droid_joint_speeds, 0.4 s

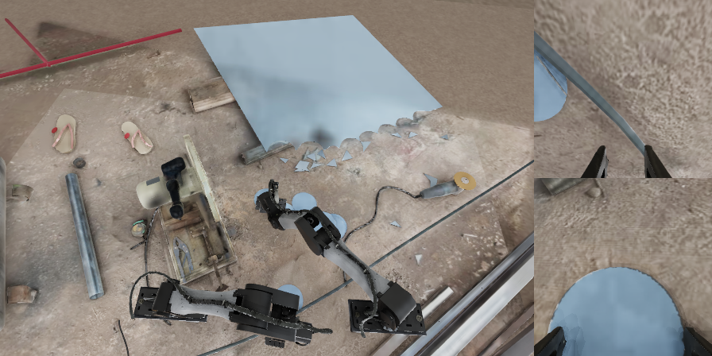R joints 41 195 137 14 23 33, 508 46 21, 75 13 -65, 4 -99 -16, 93. L joints -97 151 62 -3 0 0, -38 0 71, 0 2 -100, -99 12 0, 31. Camera -111 44 1224, 52 1 -85, 5 -100 2

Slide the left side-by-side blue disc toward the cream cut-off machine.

[0.00, 0.01, 0.02, 0.00, 0.01, -0.01, 0.00, 0.00, 0.00, 0.00, 0.00, 0.00, 0.00, 0.66]
